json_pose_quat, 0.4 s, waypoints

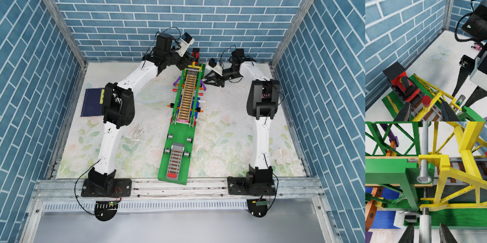R 527 -141 99, 14 85 -52, 99 -17 -1, 30. L 568 -52 214, 52 -76 -40, -82 -57 0, 36. Camera -171 13 890, 49 -3 -87, -1 -100 2
{"right": {"position": [0.527, -0.141, 0.099], "rotation": [0.320, -0.668, -0.559, -0.374], "gripper": 0.030}, "left": {"position": [0.568, -0.052, 0.214], "rotation": [0.254, 0.740, -0.390, 0.486], "gripper": 0.036}}

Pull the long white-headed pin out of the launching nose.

{"right": {"rotation": [0.322, -0.666, -0.559, -0.374], "gripper": 0.000}, "left": {"position": [0.568, -0.051, 0.215], "rotation": [0.255, 0.738, -0.391, 0.486]}}
